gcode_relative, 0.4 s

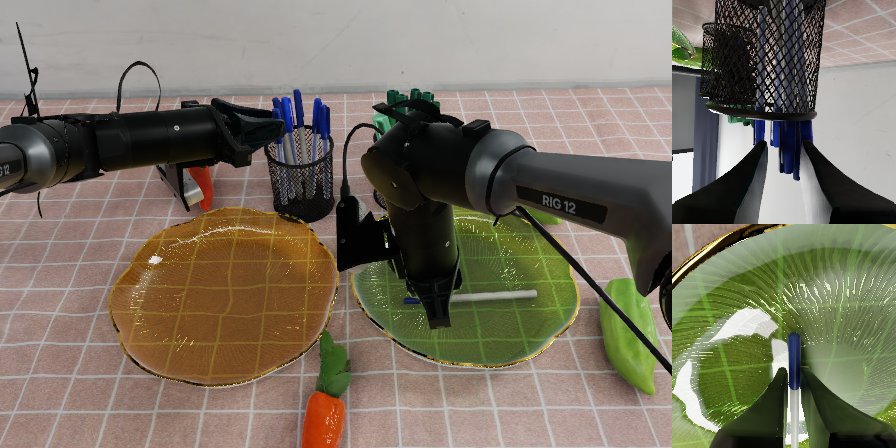R 393 -74 22, 13 -22 -97, 99 2 13, 9. L 570 112 128, 53 -81 -26, 82 57 -9, 23. Camera 6 26 517, 71 1 -70, -1 -100 -3

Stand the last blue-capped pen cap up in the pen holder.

T1 G91 G1 X-0.1 Y-0.4 Z0.1 A-0.2 B0.2 C0.0 S0.0
T2 G91 G1 X0.0 Y-0.6 Z0.7 A-0.2 B-0.1 C0.3 S24.1
